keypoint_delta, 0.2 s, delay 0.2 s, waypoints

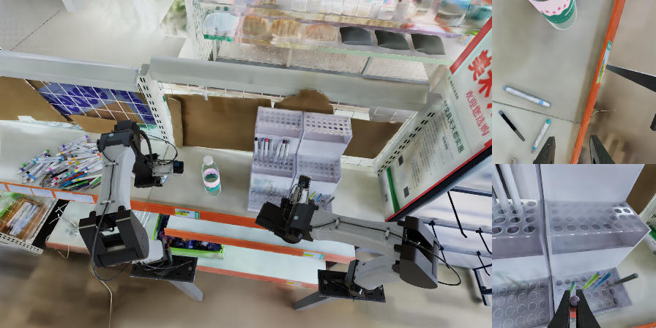R 196 750 368, 33 43 84, 94 -11 -32, 7. L -265 755 416, 20 97 13, 8 12 -99, 34. Camera 926, 2 84 54, 100 -2 0

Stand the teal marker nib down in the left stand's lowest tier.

R490524506520486499505493499 L438558575420502473442512482
